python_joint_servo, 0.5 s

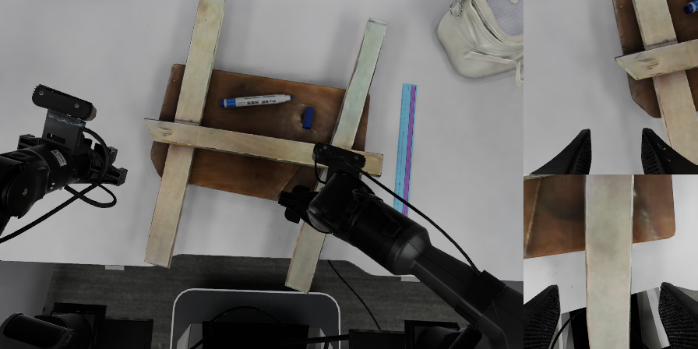R joints 49 94 -58 -6 59 68, 207 -102 128, 10 -3 -99, -28 -96 0, 65. L joints -13 68 -50 0 49 5, 276 238 208, 42 -12 -90, -30 -95 -2, 34. Camera 102 -9 859, 22 1 -98, 4 -100 0
right.servo_j([0.862, 1.633, -1.019, -0.112, 1.029, 1.187])
right.gripper.move(0.065)
left.servo_j([-0.234, 1.195, -0.875, -0.009, 0.855, 0.085])
left.gripper.move(0.034)

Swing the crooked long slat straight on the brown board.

right.gripper.move(0.066)
left.servo_j([-0.184, 0.942, -0.657, 0.139, 0.804, -0.237])
